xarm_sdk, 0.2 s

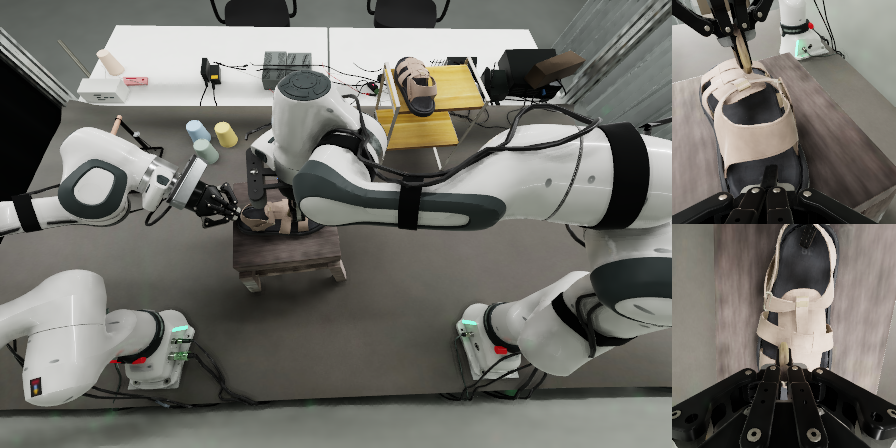R 266 77 345, -5 15 -99, 99 17 -2, 5. L 270 215 304, -20 -76 -62, -96 28 -2, 1. Camera -22 -8 932, 40 -3 -92, -2 -100 2
right.set_servo_cartesian([265.8, 77.1, 344.9, -178.6, -9.2, 99.5])
right.set_gripper_position(46)
left.set_servo_cartesian([270.0, 215.4, 304.4, -177.9, -51.9, -107.7])
left.set_gripper_position(6)

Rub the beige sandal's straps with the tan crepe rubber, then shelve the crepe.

right.set_servo_cartesian([266.3, 52.7, 336.7, -179.7, -8.7, 99.4])
right.set_gripper_position(0)
left.set_servo_cartesian([271.1, 217.1, 274.5, -179.8, -49.3, -106.1])
left.set_gripper_position(2)
